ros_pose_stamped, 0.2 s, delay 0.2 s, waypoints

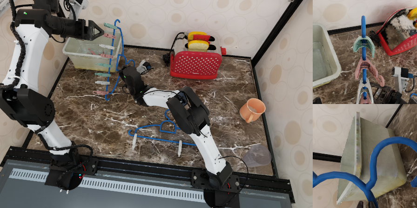R 460 161 142, 86 47 -20, -4 -33 -94, 6. L 441 252 355, 64 -51 -58, -41 -86 31, 84. Camera -148 -47 837, 51 3 -86, 11 -99 3
right_pose: {position: {x: 0.4596, y: 0.1606, z: 0.1422}, orientation: {x: -0.715, y: 0.301, z: -0.391, w: 0.495}}
right_gripper: {position: 0.0064}
left_pose: {position: {x: 0.4415, y: 0.2518, z: 0.3547}, orientation: {x: 0.880, y: -0.126, z: 0.395, w: 0.233}}
left_gripper: {position: 0.0837}

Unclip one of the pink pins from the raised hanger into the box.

right_pose: {position: {x: 0.4596, y: 0.1606, z: 0.1422}, orientation: {x: -0.715, y: 0.301, z: -0.392, w: 0.495}}
right_gripper: {position: 0.0000}
left_pose: {position: {x: 0.4448, y: 0.2512, z: 0.3510}, orientation: {x: 0.884, y: -0.118, z: 0.389, w: 0.233}}
left_gripper: {position: 0.0840}
